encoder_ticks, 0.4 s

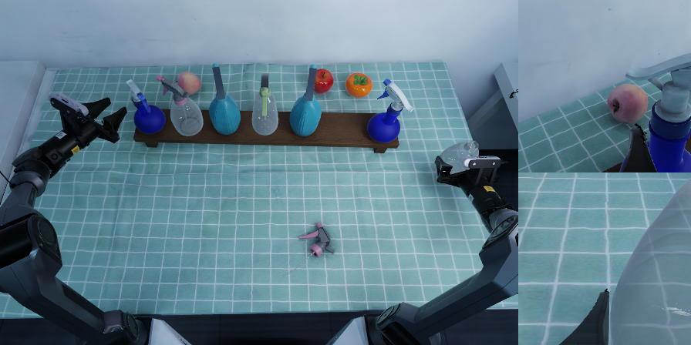R joints -49 123 -61 -67 -47 31, 423 -553 58, 90 -2 -44, -2 -100 2, 83. L joints 27 113 -75 82 -57 -57, 514 349 208, 84 -50 -21, -52 -85 -6, 46. Camera 22 -18 857, 43 1 -90, -1 -100 -2
1490,3442,1355,1286,1515,2396,83,2361,3332,1195,2985,1395,1399,46

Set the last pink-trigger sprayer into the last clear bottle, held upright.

1525,3443,1325,1347,1536,2403,42,2328,3239,1190,2970,1481,1330,45
